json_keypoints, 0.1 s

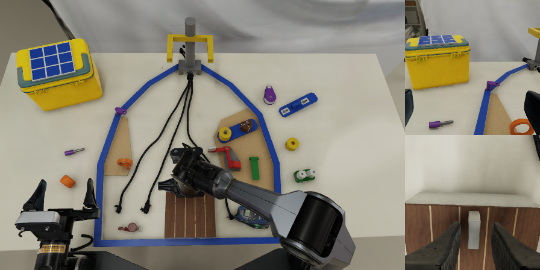R 200 7 83, 5 -2 -100, 1 -100 2, 27. L 185 299 202, 100 4 -9, 3 -100 -3, 99. Camera 9 14 857, 42 -5 -90, -2 -100 5
{"right": {"points": [194.8, 9.8, 202.4, 200.1, 30.5, 82.1, 200.5, -16.3, 83.1]}, "left": {"points": [65.1, 294.4, 213.0, 186.6, 239.2, 200.2, 182.5, 358.4, 203.9]}}

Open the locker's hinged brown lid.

{"right": {"points": [197.5, 12.6, 194.0, 203.7, 33.2, 73.7, 204.3, -13.3, 74.8]}}
